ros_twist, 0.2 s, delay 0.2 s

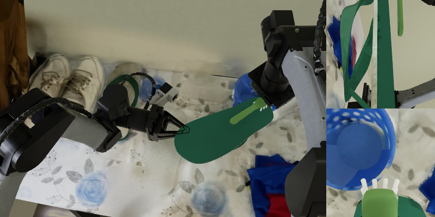R 442 -254 165, 19 -10 -98, -73 -68 -7, 25. L 347 -69 115, -10 -99 0, -13 1 99, 10. Camera -8 -74 799, 51 9 -85, 16 -99 0

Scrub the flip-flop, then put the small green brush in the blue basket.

right_twist: {linear: {x: 0.071, y: 0.002, z: 0.020}, angular: {x: -0.22, y: -0.39, z: 0.46}}
right_gripper: {position: 0.000}
left_twist: {linear: {x: 0.031, y: 0.109, z: 0.042}, angular: {x: 0.02, y: 0.00, z: 0.48}}
left_gripper: {position: 0.000}
